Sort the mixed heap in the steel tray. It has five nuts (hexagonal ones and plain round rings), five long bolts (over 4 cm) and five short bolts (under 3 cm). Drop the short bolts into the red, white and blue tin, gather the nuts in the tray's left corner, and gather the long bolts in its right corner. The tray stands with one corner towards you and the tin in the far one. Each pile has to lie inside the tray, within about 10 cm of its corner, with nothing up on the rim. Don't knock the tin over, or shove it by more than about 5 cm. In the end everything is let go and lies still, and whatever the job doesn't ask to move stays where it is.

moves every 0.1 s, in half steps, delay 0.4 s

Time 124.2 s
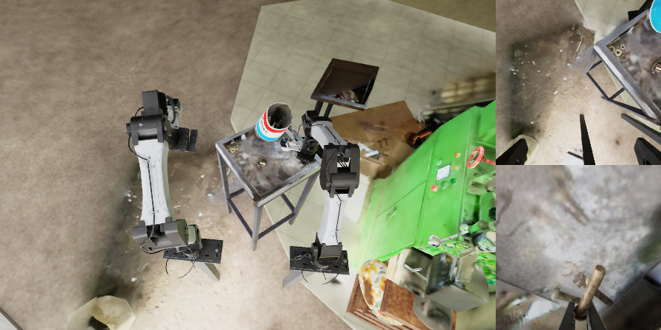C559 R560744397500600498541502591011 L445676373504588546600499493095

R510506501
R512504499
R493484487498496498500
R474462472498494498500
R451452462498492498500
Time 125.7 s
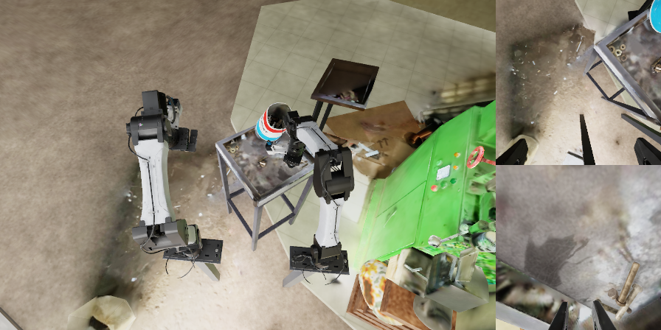C559 R542737389501600496531503595022 L445676373504588546600499493095

R444496505
R451502510498498498500
R461502519
R462502531500500500500
R466502525
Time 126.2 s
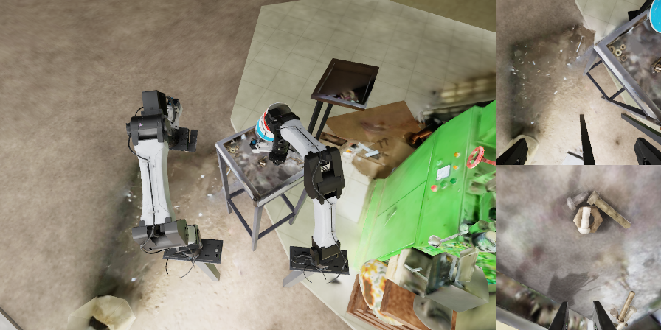C559 R528734390501600499528501596022 L445676373504588546600499493095

R469500515
R479496510500498498500
R490502505
R498508502
R502512502
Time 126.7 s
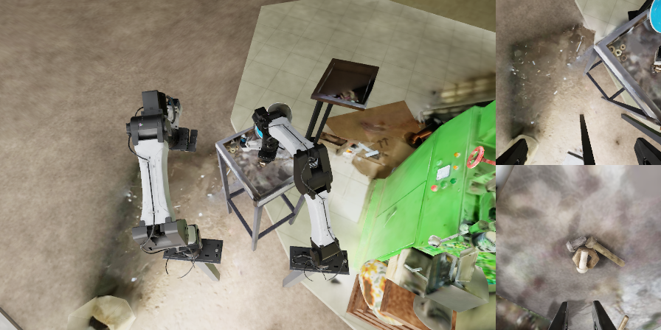C559 R520736394501600498526502596022 L445676373504588546600499493095

R502518502
R502524502
R502524504
R501518506
R501512506
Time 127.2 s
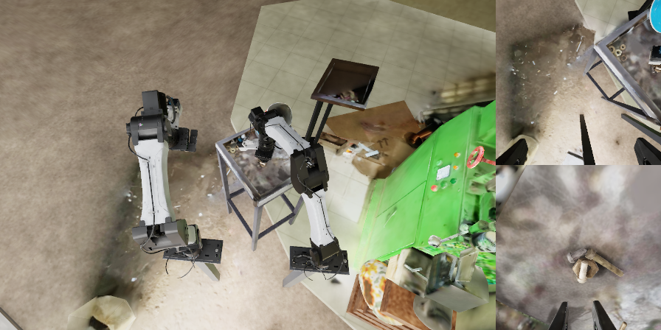C559 R517737395501600498526502597022 L445676373504588546600499493095

R501508506
R502506504
R502506502
R502506502
R502506502
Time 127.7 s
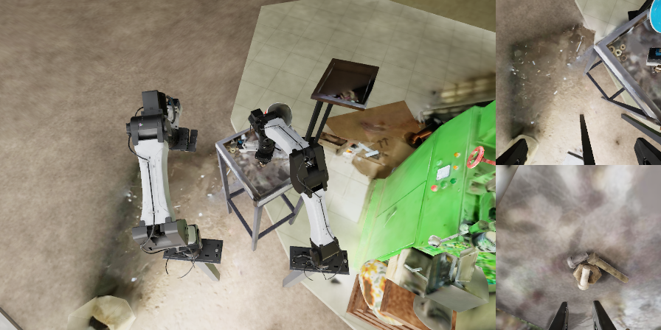C559 R517739395502600497526502597022 L445676373504588546600499493095

R502506502
R502506502
R502506502
R502504504
R502504504
R502502504
R502502504
R502502504
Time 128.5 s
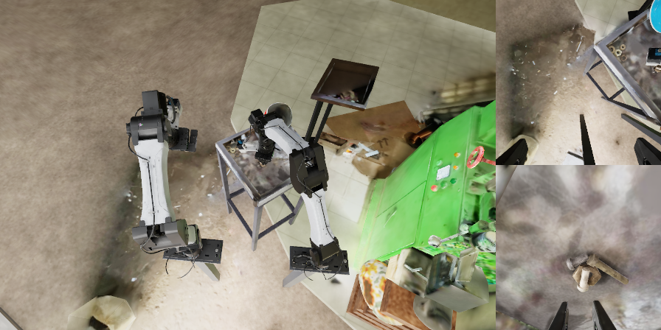C559 R518740395502600497526502597022 L445676373504588546600499493095

R502502504
R502502504
R502502504
R502502502
hold
R501512506502500502500
R499522510504502504500
R499530508
R497530506
R497522506
R497518506
R496514504
R498514500502500502500
R500514498
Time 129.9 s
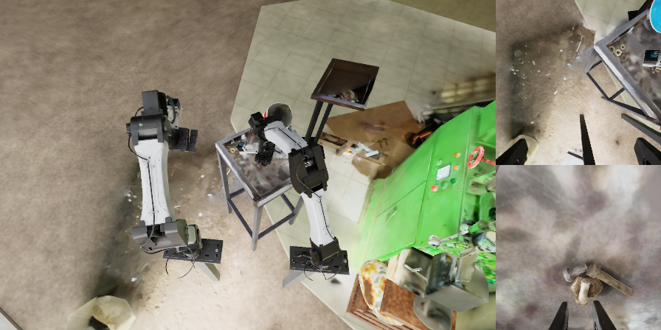C559 R517745395501600499526501597022 L445676373504588546600499493095

R500512498
R500506500502500502495
R500506500502500502495
R500506500500500502494
R500506498500500502494
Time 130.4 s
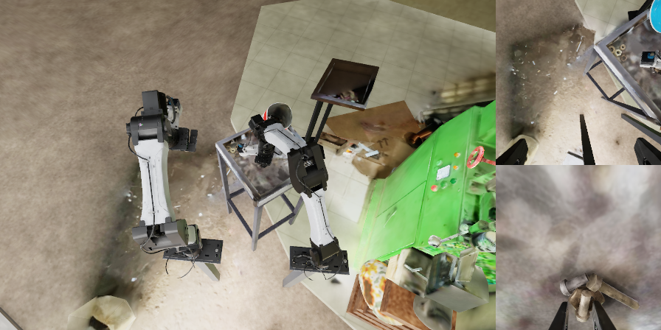C559 R517747395501600499526500597022 L445676373504588546600499493095

R500506498500500502494
R498506498500500502495
R500506498500500502495
R500508498500500502495
R500506498500500502495
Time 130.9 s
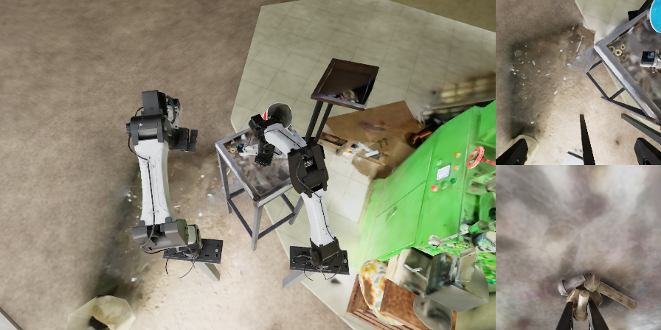C559 R517747396501600500526499597012 L445676373504588546600499493095

R500506498500500502507
R500490496498500500500
R499474494496500498500
R499444494
R500416500496500498500
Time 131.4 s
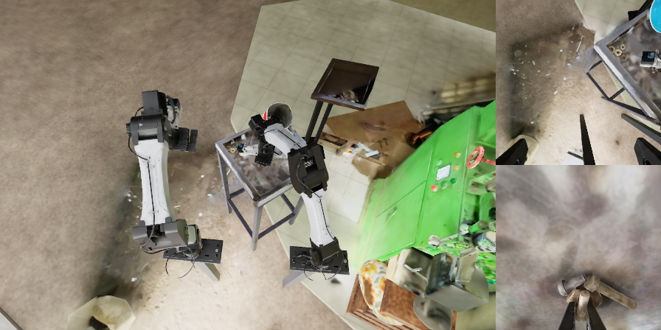C559 R517747396501600500526499597010 L445676373504588546600499493095

R500430500
R503456492
R509486483492500497500
R509492485492500499500
R505492492
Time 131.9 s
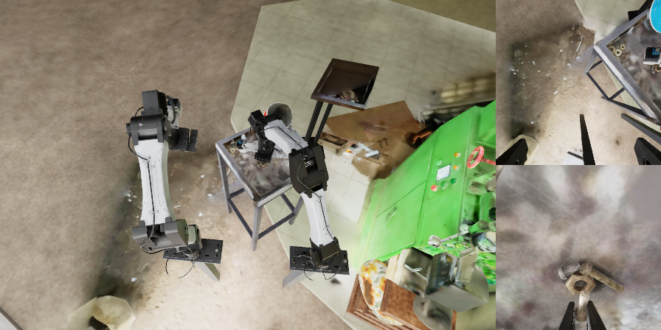C559 R517740397501600501526499597011 L445676373504588546600499493095

R501492494
R500492496
R500492496
R500492496
R498492496
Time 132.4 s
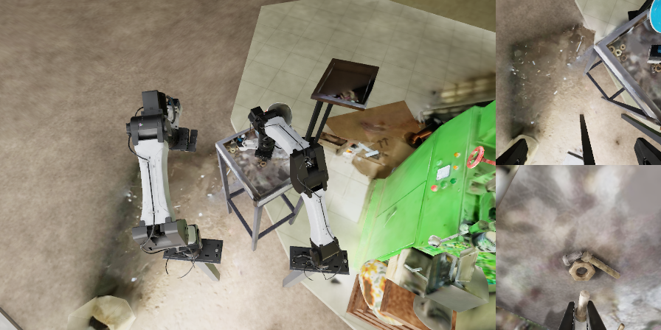C559 R517737396502600499526501597011 L445676373504588546600499493095

R498492496
R498492496
R500492496
R500492498
R498492498
R498492498
R498492500
R498492500
R498470504506496505500
R499450510515490509500
R502416518525484512500
R504382526536478517500
R509356537546474518500
R514352543548474518500
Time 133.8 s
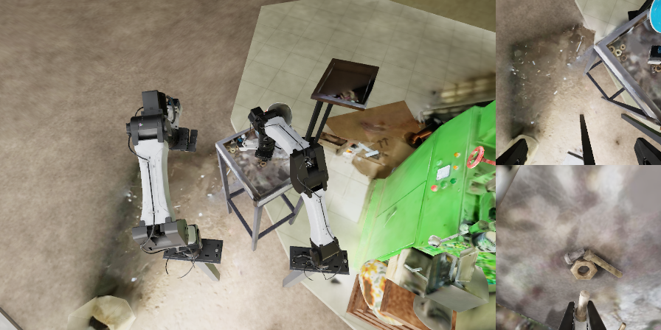C559 R518737395502600498525501597011 L445676373504588546600499493095

R518366551547474514500
R519376559547472512500
R520386577551472510500
R524384590555472507500
R526400598557474505500
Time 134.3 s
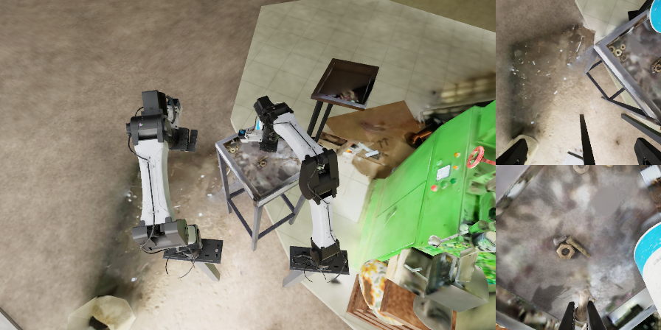C559 R519718400493598518513483598011 L445676373504588546600499493095

R527414604558476503500
R521432585548480502500
R519444581544484500500
R519454581538486499500
R518464575530490499500
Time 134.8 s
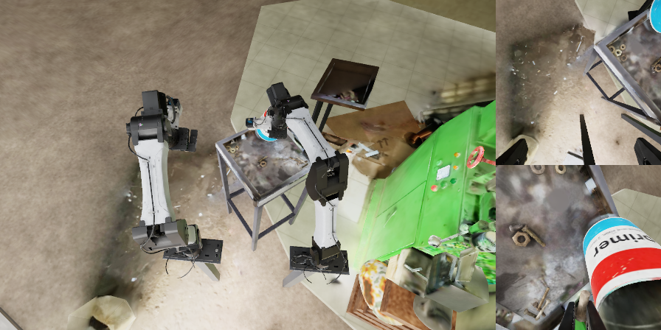C559 R525707414487592538500462592011 L445676373504588546600499493095

R518474569522494498500
R508476551516496501514
R503474534514496501511
R500470522514498503506
R500470520514498503500
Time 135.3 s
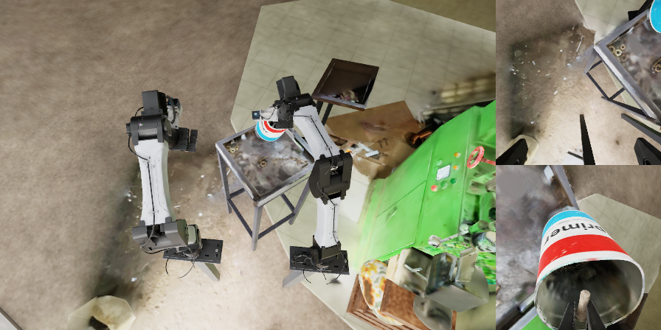C559 R529704426486585550494448585011 L445676373504588546600499493095

R502470520512498503500
R502470518512498503500
R491468491510498505500
R481464465508496505500
R469462438500488500500
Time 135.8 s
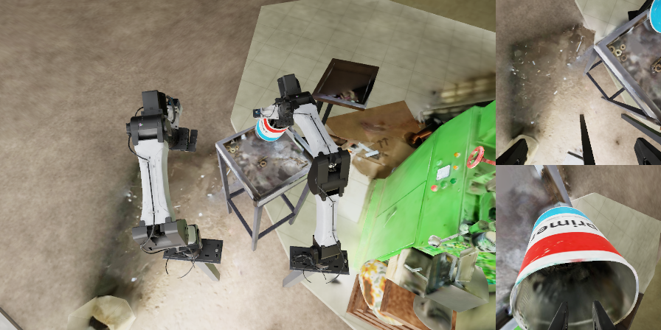C559 R529705428486585551492448585022 L445676373504588546600499493095

R460444425496482496500
R460440433496480496500
R466454427489478493500
R469464420485476489500
R474468428485478491500
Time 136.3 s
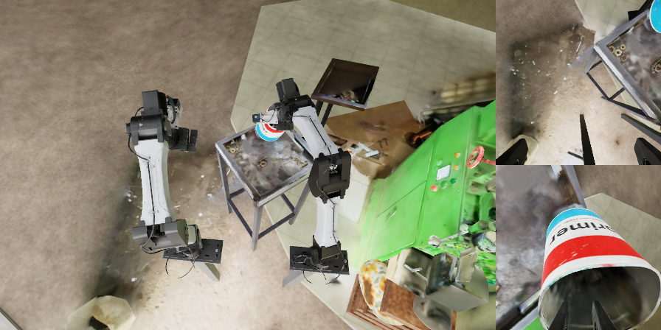C559 R528707422486587547490452587022 L445676373504588546600499493095

R472488432485474489500
R475514438481472488500
R482522449483476487500
R487546463479474486500
R492570475477472484500
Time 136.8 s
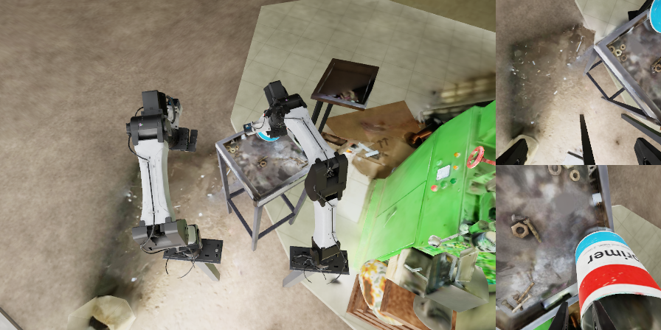C559 R520706409487593534475464590022 L445676373504588546600499493095

R497570484479476486500
R497572490477474486500
R498568494477470486500
R498560498479472488500
R500554498481474490500
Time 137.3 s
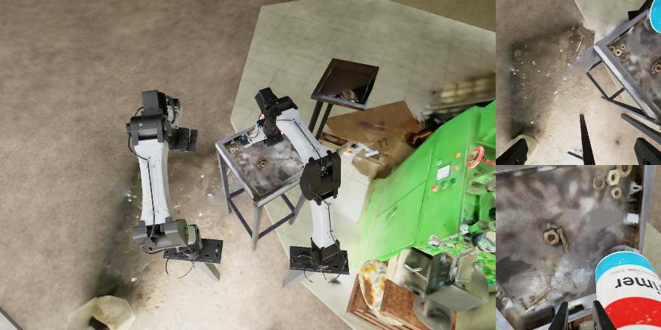C559 R517714401492598519460479589022 L445676373504588546600499493095

R502542496483476491500
R502530500486478495500
R504526502488482495500
R506518498488484495500
R503514494492488497500
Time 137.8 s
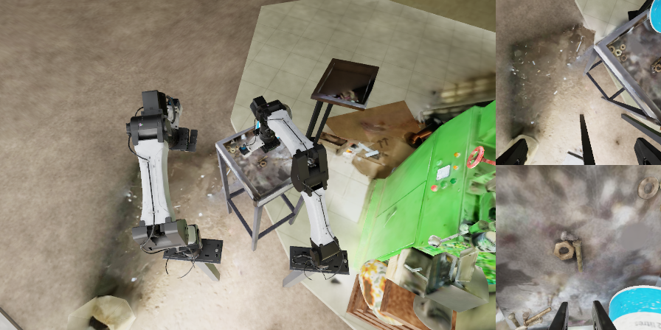C559 R517730402499600503446497584022 L445676373504588546600499493095

R503510492494492499500
R503510492496494500500
R503514492
R503518494
R502516498
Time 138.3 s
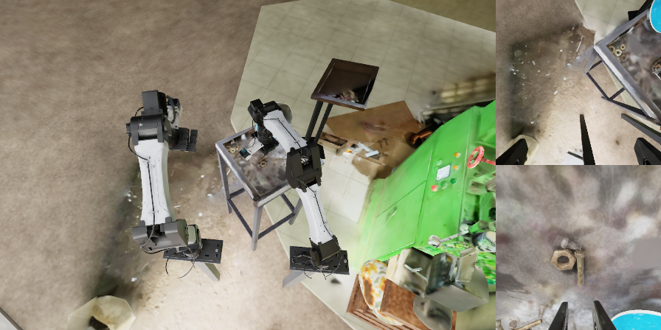C559 R517735402502600498440503580022 L445676373504588546600499493095

R500508500
hold
hold
R500496498
R502496498
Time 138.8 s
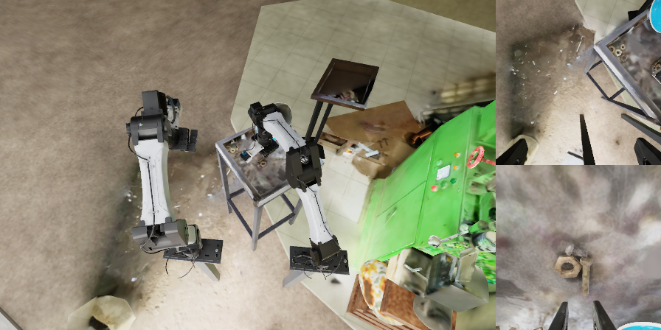C559 R517739401503600496439505579022 L445676373504588546600499493095

R502496498
R502496498
R502496498
R502496498
R502496498
